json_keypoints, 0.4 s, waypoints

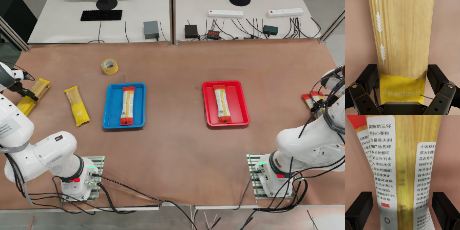R 323 -905 37, -1 0 -100, -13 -99 1, 82. L 482 960 38, 0 0 -100, -36 -93 0, 82. Camera -184 5 1073, 44 1 -90, -2 -100 -2
{"right": {"points": [323.5, -904.1, 157.2, 329.6, -853.9, 37.0, 316.2, -955.4, 37.5]}, "left": {"points": [481.3, 959.6, 158.3, 463.0, 911.8, 38.3, 500.1, 1007.3, 38.4]}}

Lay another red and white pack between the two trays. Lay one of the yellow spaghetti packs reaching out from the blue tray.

{"right": {"points": [323.1, -903.7, 160.3, 329.6, -853.1, 40.1, 316.1, -954.8, 40.4]}, "left": {"points": [483.2, 961.2, 158.6, 464.9, 913.4, 38.5, 502.3, 1008.9, 38.6]}}
